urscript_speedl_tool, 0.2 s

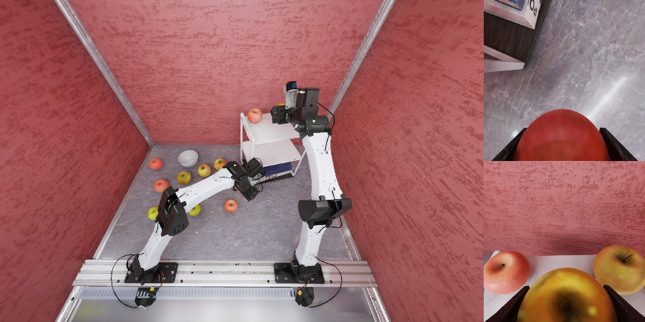R 173 371 595, -21 36 91, 97 -1 23, 76. L 41 695 376, 24 95 19, 61 0 -79, 67. Camera 799, 1 77 64, 100 -1 0

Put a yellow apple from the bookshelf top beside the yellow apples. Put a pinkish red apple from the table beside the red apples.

speedl(in_tool([0.003, 0.001, -0.022, -0.03, 0.01, 0.01]), a=5) # right
rq_move(158) # right
speedl(in_tool([0.001, 0.000, -0.019, -0.02, 0.02, -0.01]), a=5) # left
rq_move(180) # left
